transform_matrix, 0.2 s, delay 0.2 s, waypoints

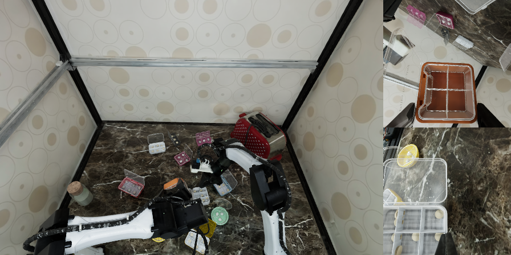R 306 -55 81, -37 61 -70, 92 16 -35, 3. L 232 61 216, 89 13 -43, -34 82 -46, 70. Camera -89 -8 900, 67 0 -74, 2 -100 1
right matrix: 0.102 0.923 -0.372 0.306 0.780 0.157 0.606 -0.055 0.617 -0.352 -0.704 0.081; gripper: 0.003
left matrix: -0.295 -0.336 0.894 0.232 -0.555 0.822 0.126 0.061 -0.778 -0.459 -0.429 0.216; gripper: 0.070

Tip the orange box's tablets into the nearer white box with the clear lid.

right matrix: 0.101 0.926 -0.365 0.306 0.783 0.152 0.603 -0.056 0.613 -0.347 -0.710 0.081; gripper: 0.000
left matrix: -0.241 -0.644 0.726 0.285 -0.717 0.622 0.314 0.129 -0.654 -0.445 -0.612 0.217; gripper: 0.065
